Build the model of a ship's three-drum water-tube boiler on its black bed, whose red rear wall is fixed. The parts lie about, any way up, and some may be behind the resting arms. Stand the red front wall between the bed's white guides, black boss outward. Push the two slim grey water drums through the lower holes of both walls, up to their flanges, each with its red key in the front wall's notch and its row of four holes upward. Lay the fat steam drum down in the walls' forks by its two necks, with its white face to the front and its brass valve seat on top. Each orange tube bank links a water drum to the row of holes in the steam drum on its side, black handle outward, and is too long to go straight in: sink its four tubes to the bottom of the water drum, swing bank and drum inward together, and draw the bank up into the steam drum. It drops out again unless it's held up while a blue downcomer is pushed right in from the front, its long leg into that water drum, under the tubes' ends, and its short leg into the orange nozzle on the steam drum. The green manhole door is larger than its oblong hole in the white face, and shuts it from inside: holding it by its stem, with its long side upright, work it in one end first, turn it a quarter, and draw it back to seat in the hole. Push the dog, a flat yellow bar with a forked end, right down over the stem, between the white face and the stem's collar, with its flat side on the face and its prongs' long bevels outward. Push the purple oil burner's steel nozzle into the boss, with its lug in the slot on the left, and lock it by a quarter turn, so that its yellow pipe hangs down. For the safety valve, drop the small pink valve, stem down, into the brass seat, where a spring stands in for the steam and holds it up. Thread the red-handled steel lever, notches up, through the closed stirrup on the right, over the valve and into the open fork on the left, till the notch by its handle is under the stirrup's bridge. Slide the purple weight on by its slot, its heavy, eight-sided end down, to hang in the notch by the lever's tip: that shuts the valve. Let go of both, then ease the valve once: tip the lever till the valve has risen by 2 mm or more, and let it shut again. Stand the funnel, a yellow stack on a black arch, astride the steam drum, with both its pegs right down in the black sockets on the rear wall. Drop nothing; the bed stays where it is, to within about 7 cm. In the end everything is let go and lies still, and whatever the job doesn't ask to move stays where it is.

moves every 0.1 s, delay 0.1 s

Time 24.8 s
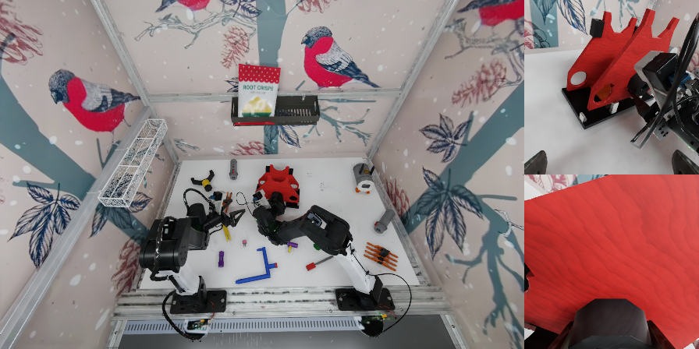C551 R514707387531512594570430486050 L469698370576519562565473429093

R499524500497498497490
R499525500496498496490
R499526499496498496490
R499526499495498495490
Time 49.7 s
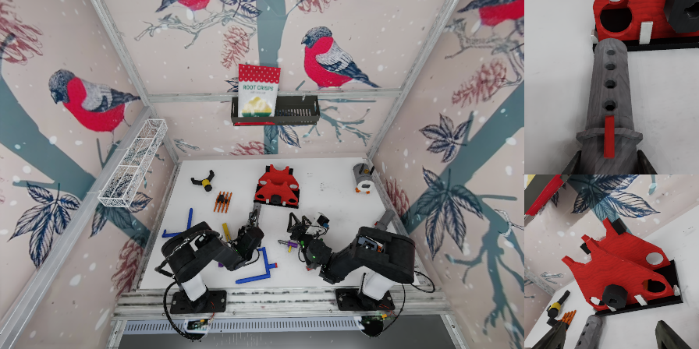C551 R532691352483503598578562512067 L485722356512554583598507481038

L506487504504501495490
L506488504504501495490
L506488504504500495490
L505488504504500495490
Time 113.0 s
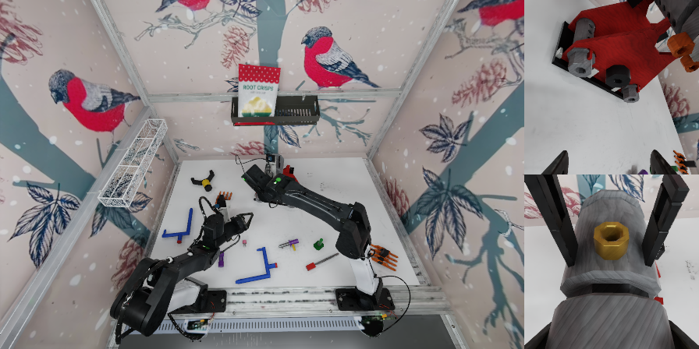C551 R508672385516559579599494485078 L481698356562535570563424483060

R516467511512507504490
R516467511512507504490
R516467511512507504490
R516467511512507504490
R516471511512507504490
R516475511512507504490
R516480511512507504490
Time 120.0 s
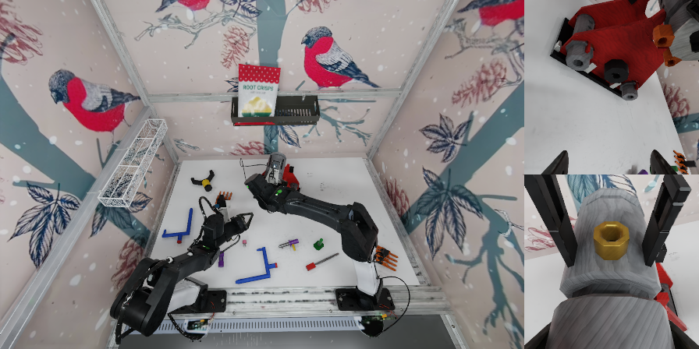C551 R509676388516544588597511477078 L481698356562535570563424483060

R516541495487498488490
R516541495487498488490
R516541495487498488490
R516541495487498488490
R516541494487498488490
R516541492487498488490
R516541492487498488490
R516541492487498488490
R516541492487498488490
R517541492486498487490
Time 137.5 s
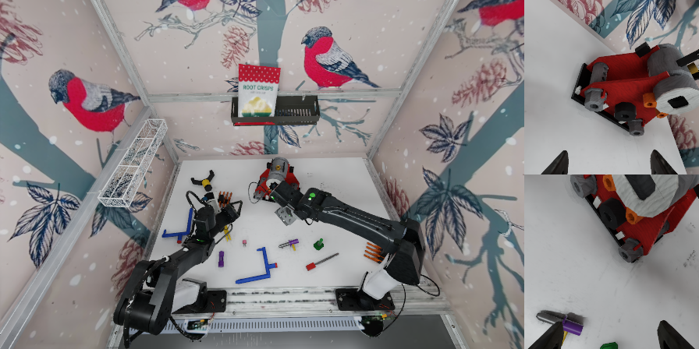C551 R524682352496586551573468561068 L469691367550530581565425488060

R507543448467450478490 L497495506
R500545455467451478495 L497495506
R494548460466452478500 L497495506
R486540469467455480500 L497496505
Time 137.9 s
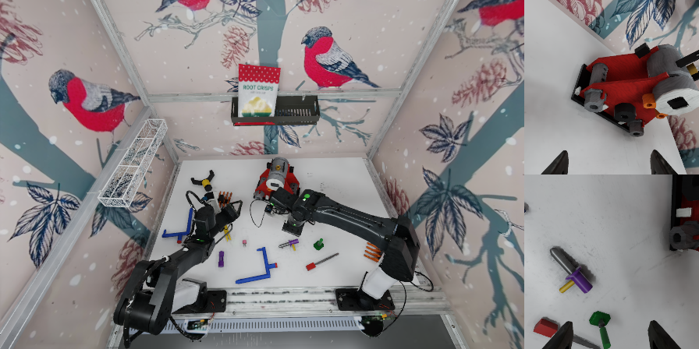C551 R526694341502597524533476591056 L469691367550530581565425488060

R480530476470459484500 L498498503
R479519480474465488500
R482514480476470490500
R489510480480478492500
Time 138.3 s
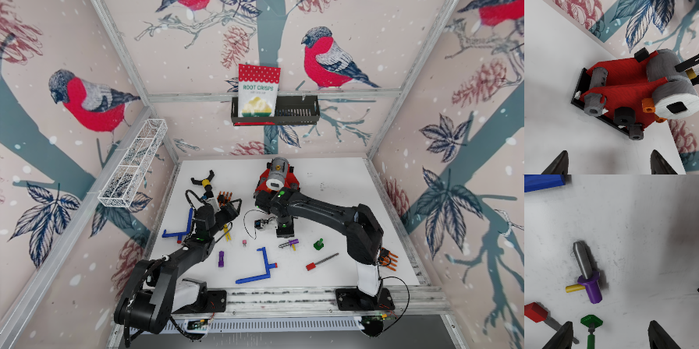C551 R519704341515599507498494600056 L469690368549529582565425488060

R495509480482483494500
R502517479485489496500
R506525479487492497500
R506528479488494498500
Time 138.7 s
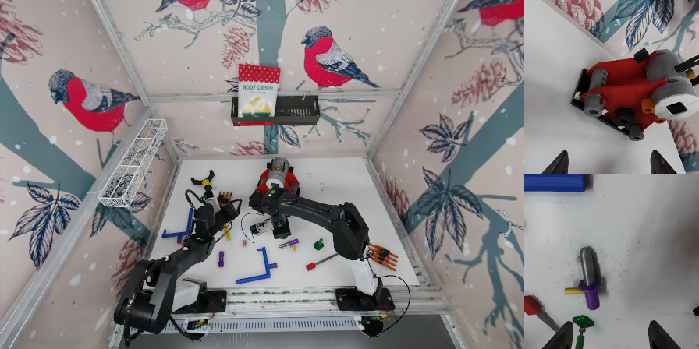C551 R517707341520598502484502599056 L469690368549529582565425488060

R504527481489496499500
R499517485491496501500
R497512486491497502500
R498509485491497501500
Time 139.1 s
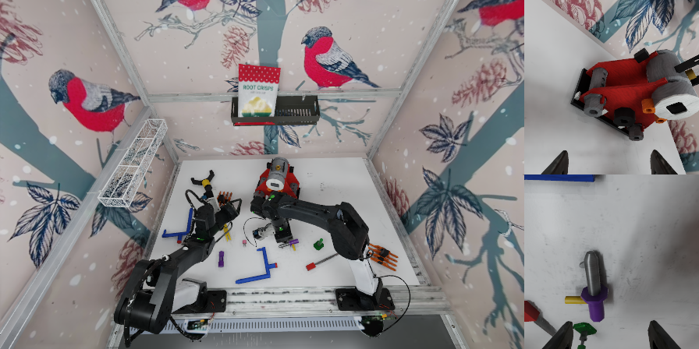C551 R519712339522598500483504598056 L469690368549529582565425488060

R500508484490497501500
R501507484490497500500
R501507483490497500500
R501506484490497500500
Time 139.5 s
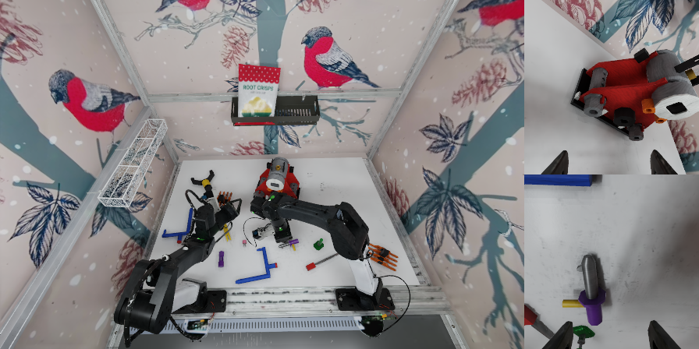C551 R519713340521598501482503598056 L469690368549529582565425488060

R501506484490497500500
R501506484490497500500
R501506484490497500500
R501506484490497500500
R501506485491498500500
R502505487492499499500
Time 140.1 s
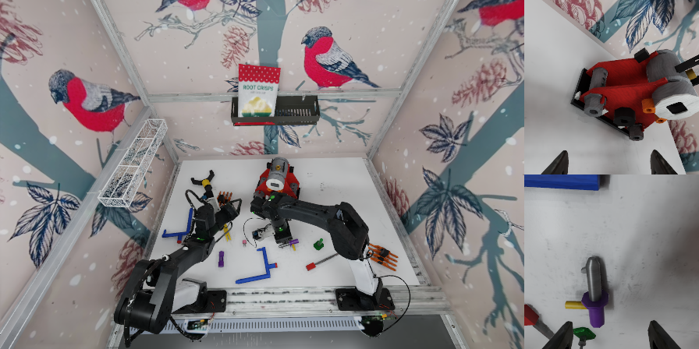C551 R518713338520598498481506598056 L469690368549529582565425488060

R502503491495500499500
R502501493496500499500
R502501494497500499500
R502501494
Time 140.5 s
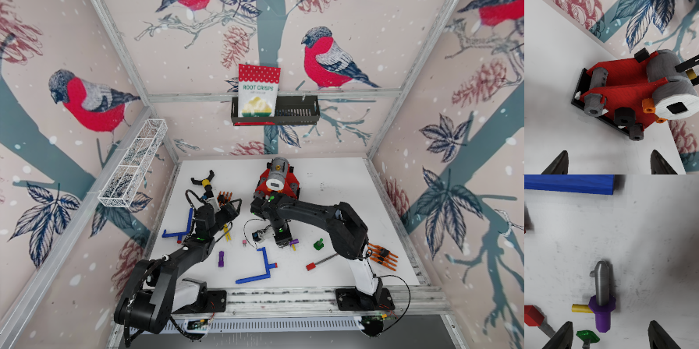C551 R518714337520598495480509598056 L469690368549529582565425488060

R502501495
R502501495
R502501495
R502500495
R502501495
R502501495
R502501495
R502501495
R501498495497504502500 L500499497501504503500
R501495496497508505500 L500498495502508506500
R501487499497518512500 L506497486505517513500
R500476502499526519500 L514495477507526518500
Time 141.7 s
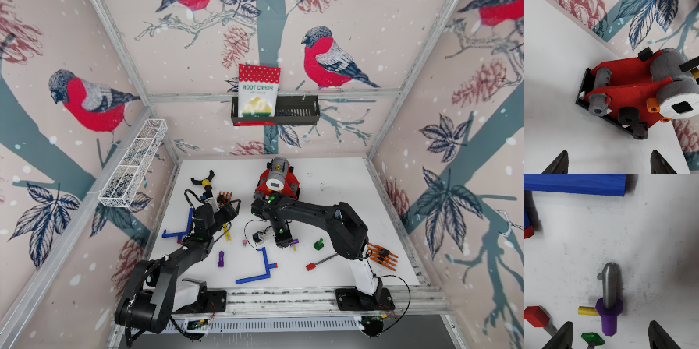C551 R519715335520598491482513598056 L467691368549531581567427488060

R501460509501535526500 L530499464509534523500
R499448514502540532500 L541507454510539527500
R500443516502542534500 L553519445509542529500
R502442516500543534500 L560526440508543531500
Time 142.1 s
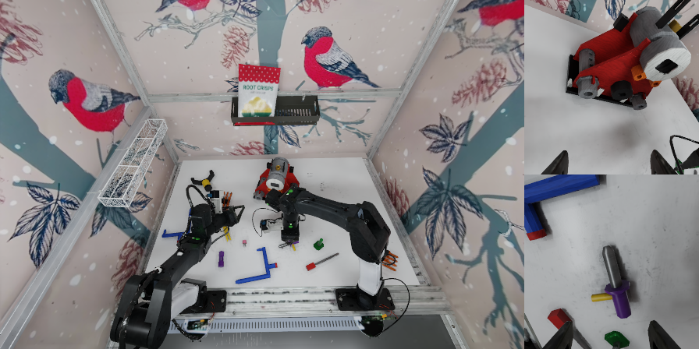C551 R524707336497599487512513598056 L474690360563536569574445462060

R505441517499542534500 L561530442509542531500
R506439518499542534500 L558531446510540530500
R507438518500541533500 L551532455511537530500
R507437518500540533500 L545534462511534529500
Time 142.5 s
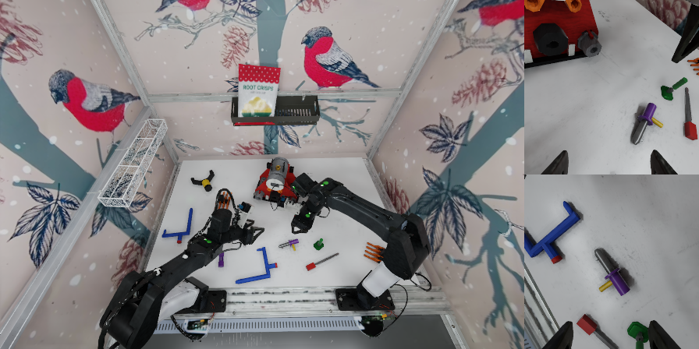C551 R530692340465594495547522585056 L494698341576552540560469426060

R505442518500536531500 L534530473511530526500
R504447518500533529500 L526525480510527524500
R501455516501527525500 L516520488509522520500
R499459514502523522500 L511516491507520517500
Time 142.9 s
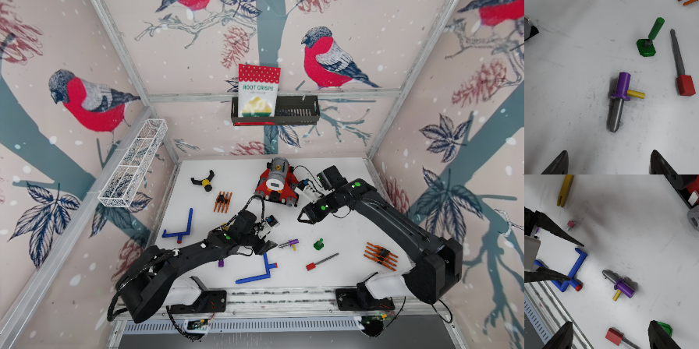C551 R535678343444582511568538563056 L507706333571567522538490408060

R498465513503517517500 L506515492505515512500
R497470512504514514500 L505515492502511509500
R497476511504509511500 L509519494501507506500
R497480509505506509500 L515522497500505504500
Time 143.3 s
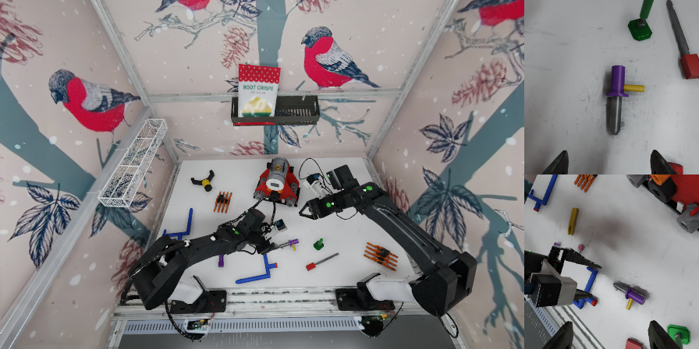C551 R535673344438576519573547550056 L509710333565574517526499404060

R497482509506504507500 L516519499500503501500
R497482508507503506500 L515513501
R497482508507502506500 L512502502502501497500
R497482508508502506500 L509498501502501497500
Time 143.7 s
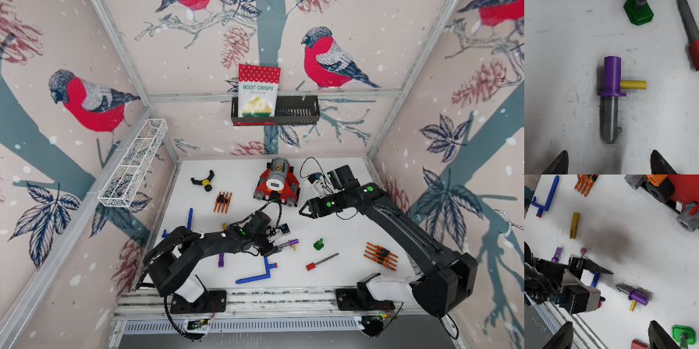C551 R535672345437575520573549547056 L512717332562577514524499403060

R497482508508501506500 L507497499
R497482508508501506500 L506497498
R497482508508501506500 L505498497
R498482508508501505500 L505499497
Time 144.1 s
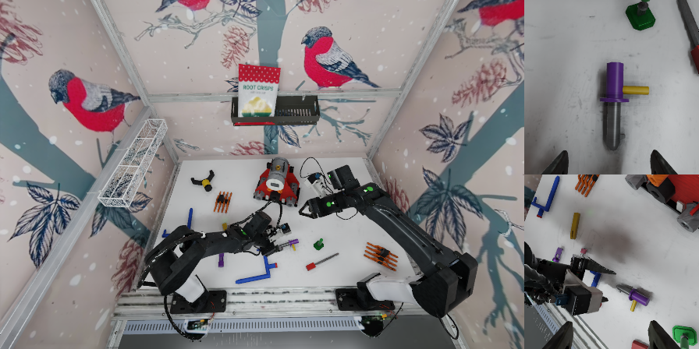C551 R535672345437575520573550547056 L513717333563576516524500403060

R498482508508502505500 L504499497
R498482508508502505500 L504499497
R498482508508502505500 L504499496
R498482508508501505500 L504499497
R498482508508501505500 L504499496
R498484507507501505500 L504499497
R498486507506501504500 L504499497
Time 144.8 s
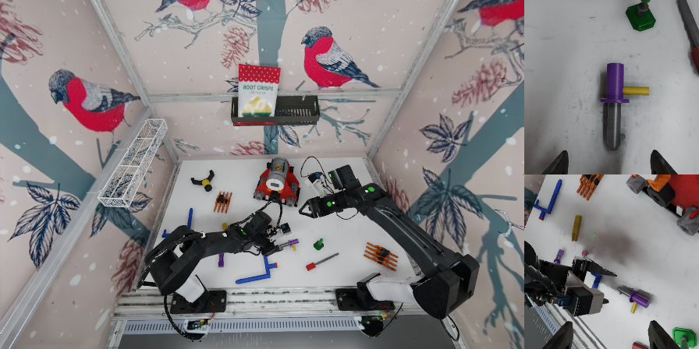C551 R535671345436574521573549548056 L513717333563576516524500403060

R498487506505501504500 L504499497
R498487506505501504500 L504499497
R498487506505501504500 L504499497
R498487506505501504500 L504499497
R498487506505501504500 L503500497
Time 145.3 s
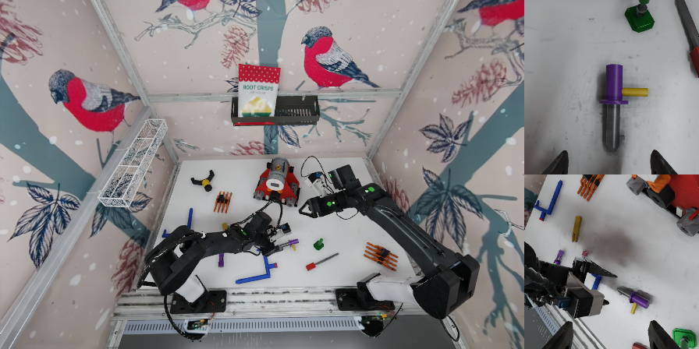C551 R535671345436574521573549548056 L513717333563576516523501403060

R498487506505501504500 L502500498
R498488505505501503500
R499491504504501503500
R499494503503500502500
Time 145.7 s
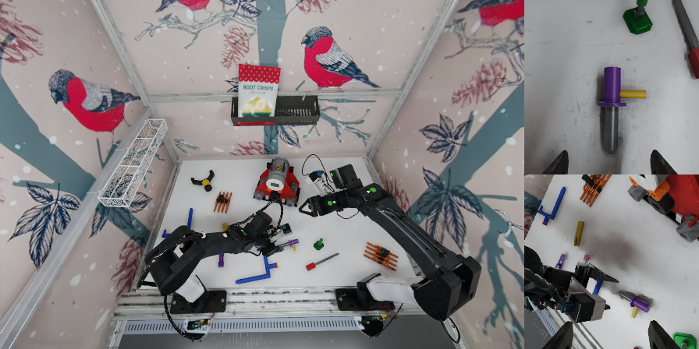C551 R535669346434571524572550549056 L514716333564576516523501403060

R499497502
R499499501
hold
hold
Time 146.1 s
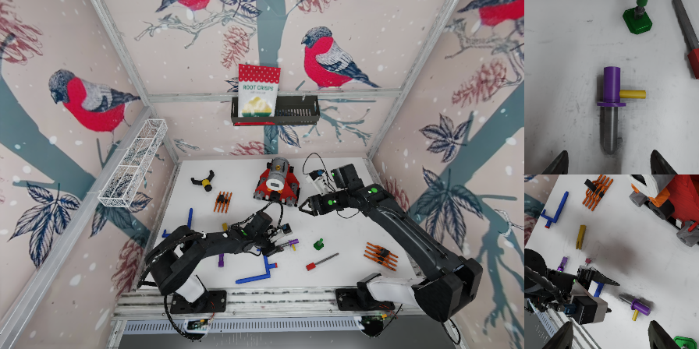C551 R535668346433570525571550549056 L514717332564576515523500403060

L505506500
L509512501500502500500
L513517502
L514516504501502499500
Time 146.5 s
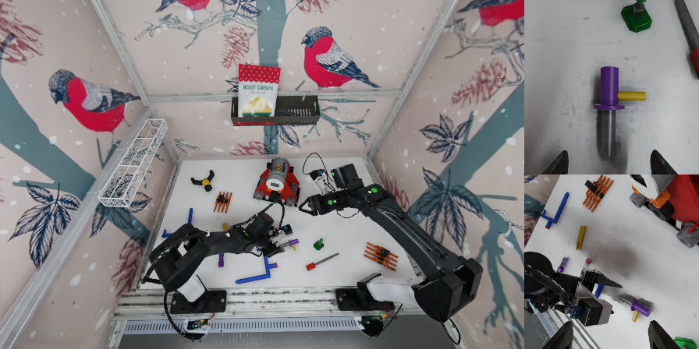C551 R535668347433570526571550550056 L515718332563576515523500403060

L515512506502501498500
L515509507502501497500
L514507506502500497500
L512506506
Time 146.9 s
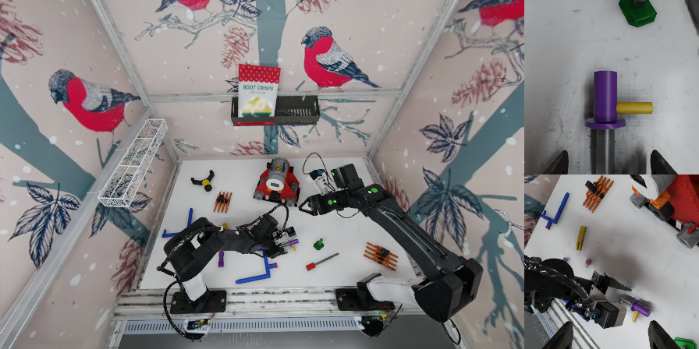C551 R535668347433570526571550550056 L519725333563577513521499402060

L508503504
L505500503
L502498503
L501499502
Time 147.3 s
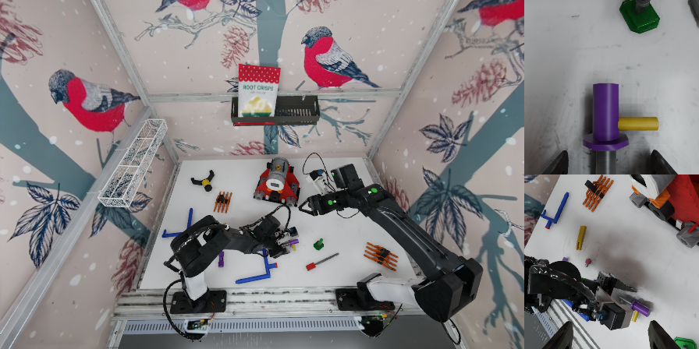C551 R535668347433570526571550550056 L522726333565575513521499402060

L500500502
hold
hold
hold
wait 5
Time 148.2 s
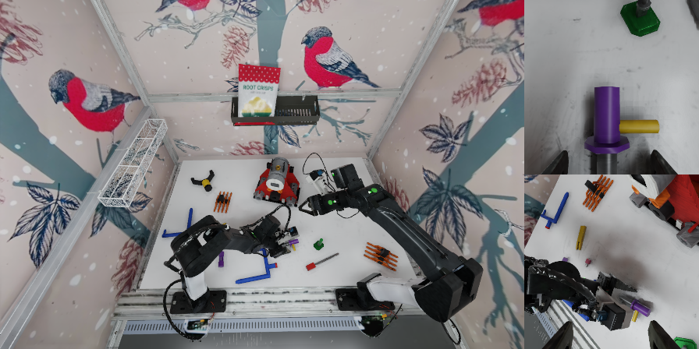C551 R535668347433570526571550550056 L522726334565575514521500402060

hold
L499500500500500501460
L499500500500500501460
L499500500500500500464
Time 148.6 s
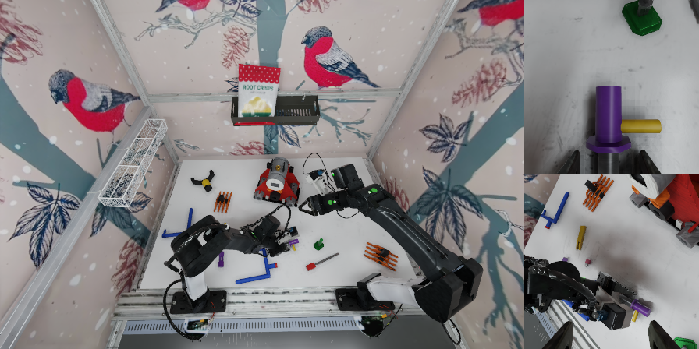C551 R535668347433570526571550550056 L522726334565575514521500402032

L499500499500500500485
L499500499500501500493
L499500499500501500493
L499500499499501500493
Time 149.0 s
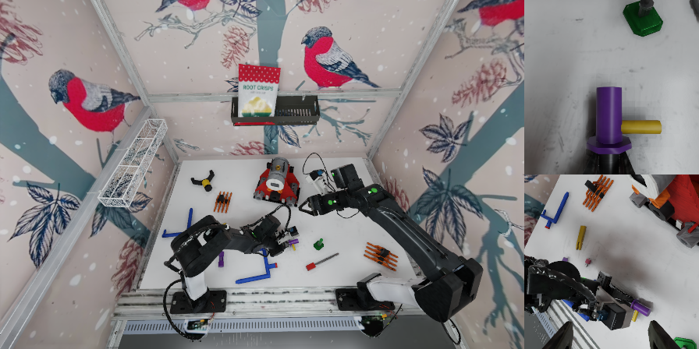C551 R535668347433570526571550550056 L522726334565575514521500402014

hold
hold
L500500498
L500500498
L500500498
L500500498
L500500497
L500500497
L500500498
L500500498
L500500498
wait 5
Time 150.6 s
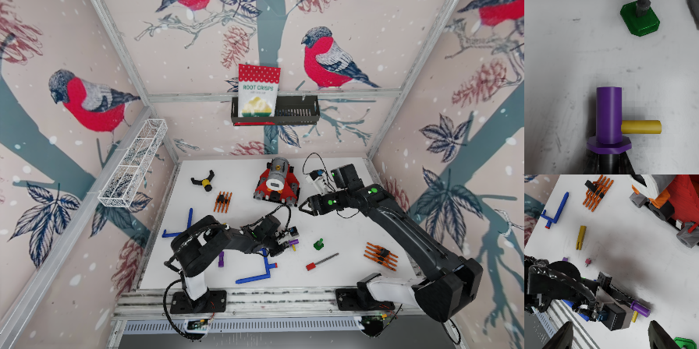C551 R535668347433570526571550550056 L522726334565575513520499402014

hold
hold
R494506503500500500504 L500494500
R487513505 L500488500
R480521509 L498484503503500499490
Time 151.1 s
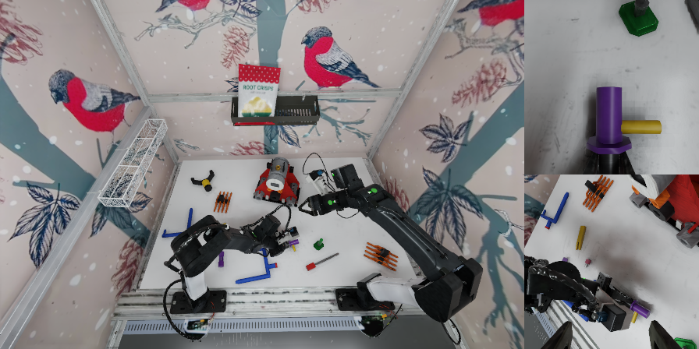C551 R534668347433570526571550550058 L522726333565575513520499402014

R474526512 L497480505506501497490
R478524515500503499500 L495470514513504491490
R483518515501504499500 L491464522520506486490
R491509513502504500500 L486456530528509480490
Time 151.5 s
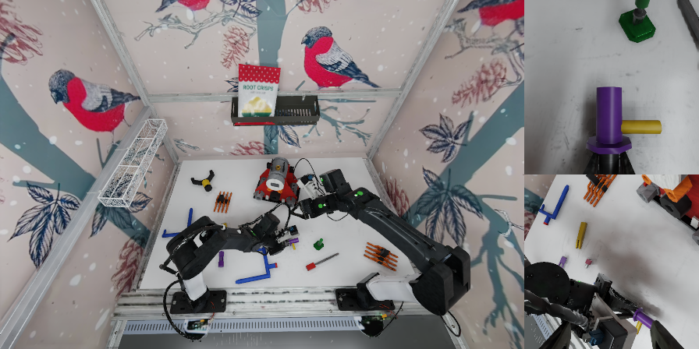C551 R528676347433570523570550551059 L521722335567573514518503402014

R495504511501504500500 L487448534534513476490
R498504508500503499500 L490440536539515473490
R499504506500503499500 L494434535541517471490
R499504506500503498500 L496436529540517473490
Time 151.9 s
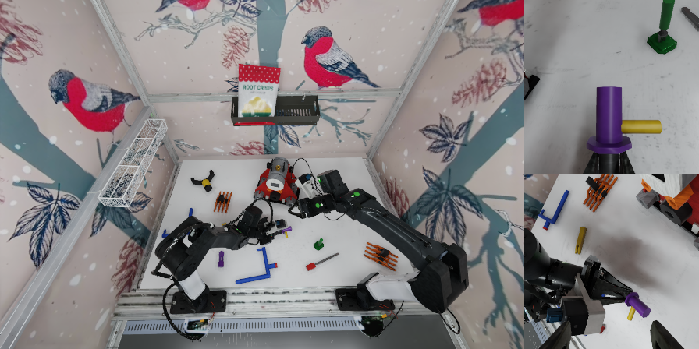C551 R526676349432569525570550551060 L515713347580555525513524404014

R499504506500503498500 L496441523537517475490
R499505505 L497454515531515480490
R499504505 L496462510526512483490
R499504504 L498467505521510487490
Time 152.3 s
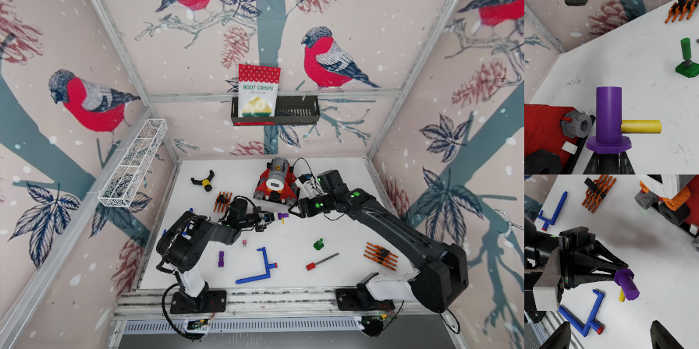C551 R526676349432569525570550551060 L512701356593527526510548413014

R498504504 L499470504518507489490
R499504504 L500476503513505492490
R499504504 L501482502510503495490
R499504504 L500487502507501496490
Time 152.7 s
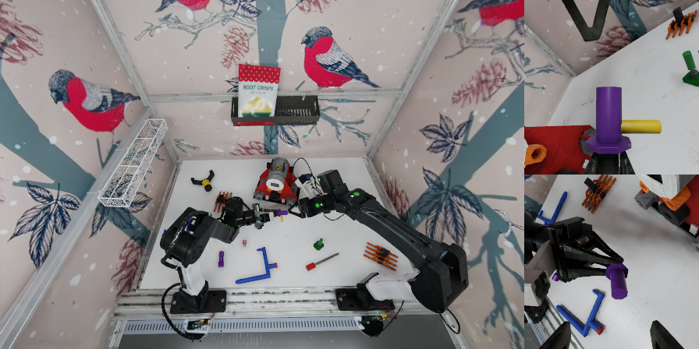C551 R526676349432569525570550551060 L512695357596516522509558419014

R499504504 L499490502505500497490
R499504504 L499492503504499498490
R499504504 L499493503503499498490
R499503503 L498494503503499498490
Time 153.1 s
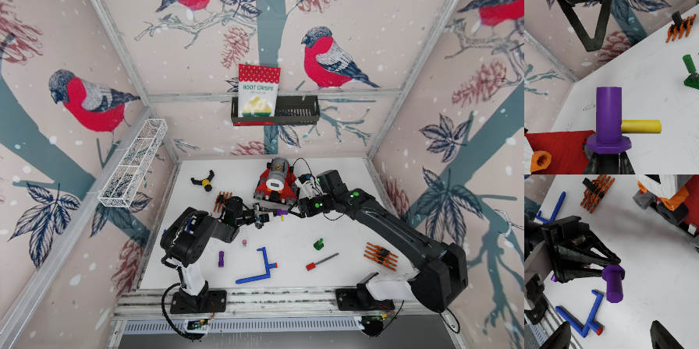C551 R526677350433570526571550550060 L512694357597514521508560420014

R499501502 L499493503503499498490
L499493503503499498490
L498494504503498498490
L498494504503498498490
